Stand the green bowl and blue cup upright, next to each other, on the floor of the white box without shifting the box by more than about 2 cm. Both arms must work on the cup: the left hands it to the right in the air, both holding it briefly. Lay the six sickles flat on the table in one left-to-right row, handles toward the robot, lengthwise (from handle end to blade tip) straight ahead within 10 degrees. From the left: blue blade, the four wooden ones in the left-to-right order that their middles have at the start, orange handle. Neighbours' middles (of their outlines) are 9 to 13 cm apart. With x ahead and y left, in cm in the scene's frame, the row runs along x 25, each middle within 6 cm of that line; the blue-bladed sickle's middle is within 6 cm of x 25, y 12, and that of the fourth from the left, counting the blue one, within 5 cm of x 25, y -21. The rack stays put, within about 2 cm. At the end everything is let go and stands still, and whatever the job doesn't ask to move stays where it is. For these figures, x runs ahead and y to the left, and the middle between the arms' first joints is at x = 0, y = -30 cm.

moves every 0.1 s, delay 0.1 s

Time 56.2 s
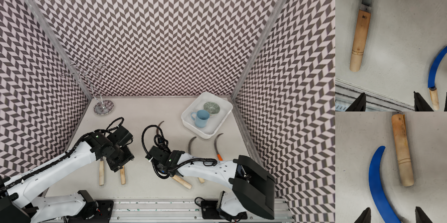C551 R499682314486589544596501529050 L456672304516599506575484564057

R577500484488487495500 L574503502501478495500
R572500484489487498500 L572504502501480496500
R566498485489487500500 L570505501502482497500
R562497488491488502500 L565505501502485497500
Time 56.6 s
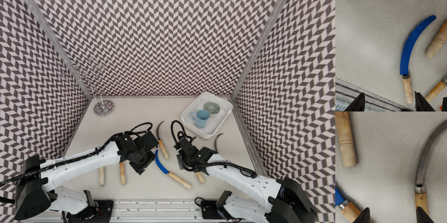C551 R527680314489592537596500529050 L482674303520598507565481574057

R559496491493488504500 L561505501502488498500
R560496495495488503500 L544505500501493500500
R560496498497488502500 L530505497500498501500
R557496500498491502500 L511505497
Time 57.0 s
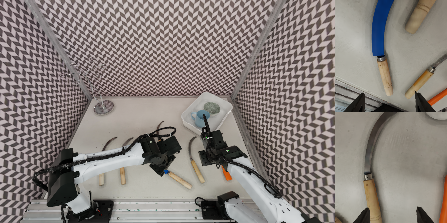C551 R553678315492594533597500523050 L500675302522597509561479577057

R554492505500495502500 L501504498500498503500
R542490510502498502500 L496504499500498503500
R534490514504501501500 L495504499500498503500
R514492511504498502500 L495505499500499503500
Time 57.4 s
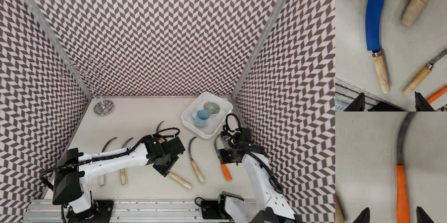C551 R574677316497595531599498514050 L502675302522597509560479577057

R501494509504496502500 L495505499500499503500
R494494508504494503500 L496504499500499503500
R493495507504495503500 L496504499
R493495507504495503500 L497503500
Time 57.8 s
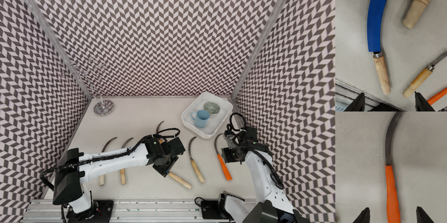C551 R576677317498595531599497514050 L501675302520597509560480578057

R492495507504496504500 L499501500
R494495506504497503500
R496496505503498502500
R497498503
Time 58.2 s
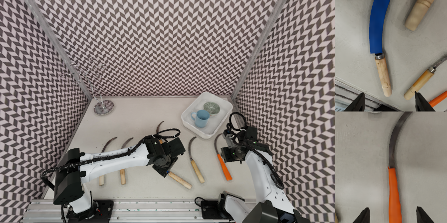C551 R574676318495594533599500517050 L500676302520598509560481578057

R499498502
hold
hold
hold
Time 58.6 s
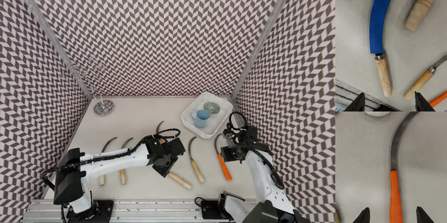C551 R574676318494594534599500517050 L500676302519598509560481578057

hold
R506502516513497495500 L504514496499503504500
R512504533525494490500 L507528492497506509500
R509527518523495491500 L513543489496509512500
R504548498515496493500 L516550488495510513500
R500553486503498498500 L513542491496508511500
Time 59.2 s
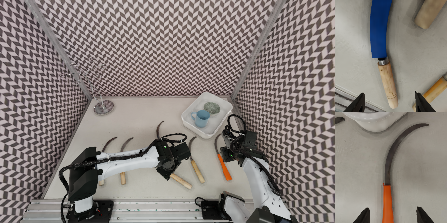C551 R575684321498587549597490521050 L504689299508600504566491575057

R500548486495499501500 L510533493497506509500
R502531497494500502500 L505522496498504506500
R502525498493501503500 L502516497498504505500
R501518497493501503500 L500512498499502503500
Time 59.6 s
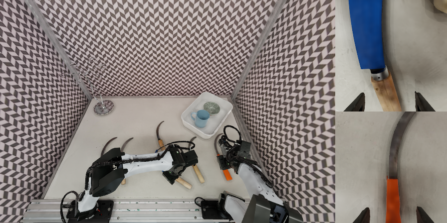C551 R575696318496590543597494523050 L507699297501600501569499572057

R501515496494501503500 L501509499
R501512495493502503500 L501505499
R501510493493504503500 L501503500
R501507494495504502500
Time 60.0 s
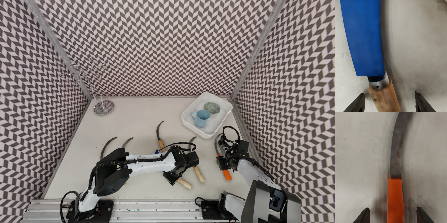C551 R575699317494593537597498523050 L507701297499600500569501572057

R500506493496503502500
R500505493496503502500
R500505493496503502500
R500505493496503502500
R500505493496503501500
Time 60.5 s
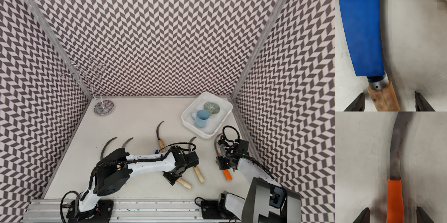C551 R575700317493593536597498522050 L507701297499600500569500572057

R500504494497502501500
R500503496
R501502497
R500502498
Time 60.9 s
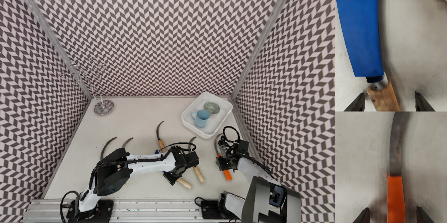C551 R574700316493594535598500521050 L507701297499600500570500572057

hold
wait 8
R501501499499500500460 L500500500500500500460
R501501499499500500460 L500500500500500500460
R500501498499500500468 L500500500500500500462
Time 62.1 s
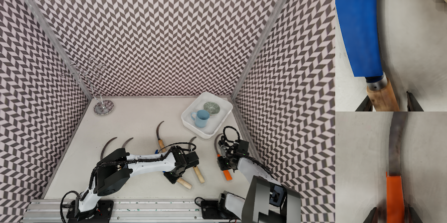C551 R575700316493594535598500520022 L507701297499600500570501572024

R499501498499500500479 L501500500500500500477
R499501498499500500479 L501500500500500500478
R500501498499500500479 L501500500500500500479
R500501498 L501500500500500499479
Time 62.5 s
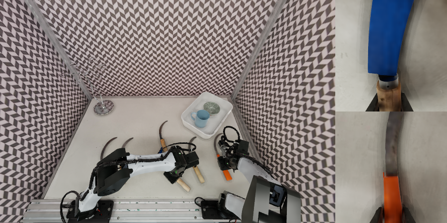C551 R575700316493594535598500520022 L507701297499600500570501572023

R499497492504501499490 L489486497500504502490
R498493487509502497490 L476471495500507504490
R493492469510508498490 L469449500503512501490
R488492458508513501490 L464427505506514497490
R490477471511516501490 L453425513508515496490
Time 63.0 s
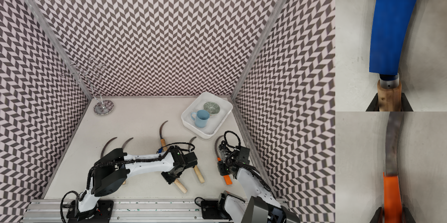C551 R573699307499591542599495514022 L501695295496600501576502565023

R493462487514518500490 L441437517509515497490
R491441508520514498490 L418466515507514504490
R486427519524511497490 L407486511504515509490
R468423529526507503490 L405493508503516510490
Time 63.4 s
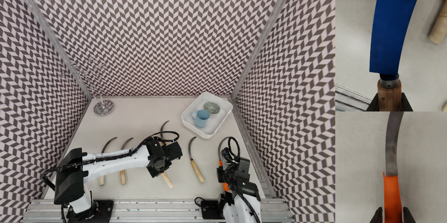C551 R568687305506582557599490504022 L481681300498600508584497555023

R454427533527505510490 L409491508503517508490
R429440530523501523490 L412489507503517506490
R413447529519499532490 L413490506502516505490
R404463523511496531490 L415492505502516505490
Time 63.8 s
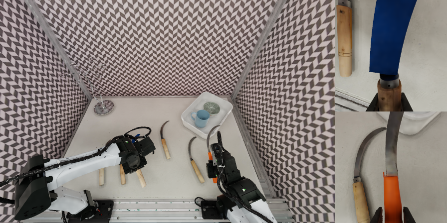C551 R546674309488574566598500518022 L452679304493599510589502545023

R402474518505493529490 L416495504502516505490
R418500514496495518490 L420496507503517504490
R432520511490496509490 L424496510504518502490
R451529511489499502490 L426495516508519502490
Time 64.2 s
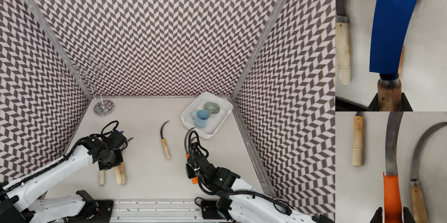C551 R523683308478582552596509526022 L425678307491599512592503540023

R461530510489499499490 L429495521511521501490
R469517512494500501490 L426492531515523504490
R472509515497500502490 L422489540519525508490
R475502515500500504490 L427504530515520508490
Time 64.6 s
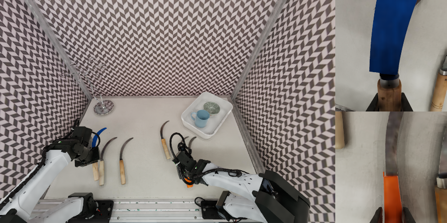C551 R519698307490593536597500526022 L397677313489597521594503534022

R478500513501500504490 L434521517509515507490
R482498510501499503490 L459542502498510500490
R486499506499497501490 L477552496490507493490
R489498504499497501490 L492543501490506491490
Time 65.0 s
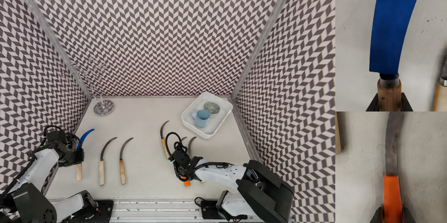C551 R517701309492594534597499526022 L379689311489598514596506529022

R491498502500497502490 L498532506493504491490
R492498501500497502490 L499517509498502494490
R492498501500498502490 L498508513500501496490
R492498501500498503490 L497503508500499498490
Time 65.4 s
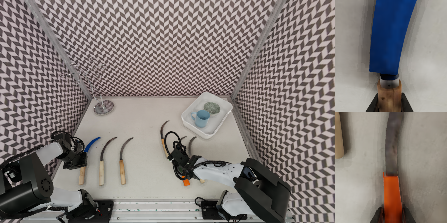C551 R517701309493594534597498526022 L379700310498600502597501525022

R492498501500498503490 L498502502498497498490
R492498501500498503490 L499500499498497499490
R493498501500498502490 L501500498499497499490
R494498502 L501499497
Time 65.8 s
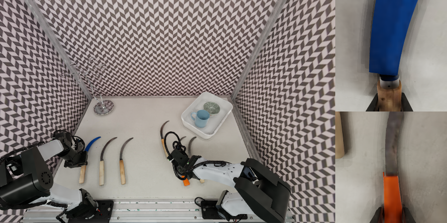C551 R517701309492594534596498527022 L378701312499600501597500525022

R494498502 L501498497
R496498501 L501499497
R498498501 L501498497
R499498501 L501498497
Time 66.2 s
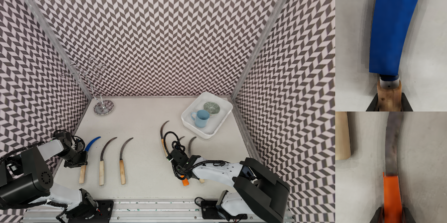C551 R515701309490594533596500528022 L378701312500600501597500525022

R500498501 L501499497
R500498501 L501499497
R500498501 L501499497
R500498501 L501499497
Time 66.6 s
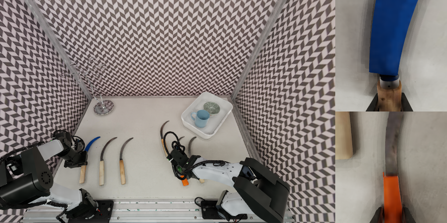C551 R515701309490594533596500528022 L378701312500600500596500527022

R500498501 L501499498
R500498501 L501499498
R500498501
R500498501
